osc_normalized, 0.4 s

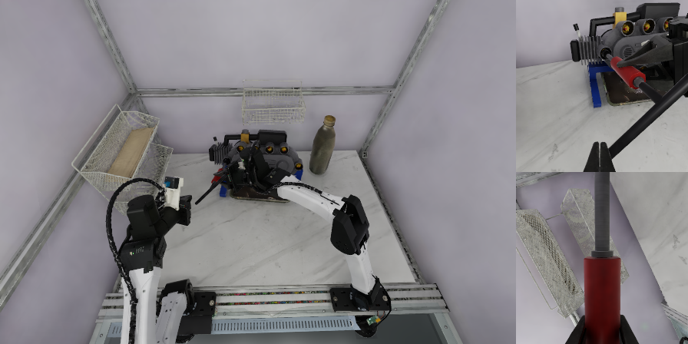R 369 198 266, 30 87 -39, -44 -24 -87, 24. L 259 277 297, 86 -28 -42, -29 -96 4, 0. Camera -118 58 881, 64 -1 -77, -2 -100 0

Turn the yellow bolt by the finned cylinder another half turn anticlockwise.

[0.004, 0.000, 0.001, -0.002, -0.004, 0.001, 1.00, 0.095, -0.073, -0.202, 0.005, 0.016, 0.003, 1.00]
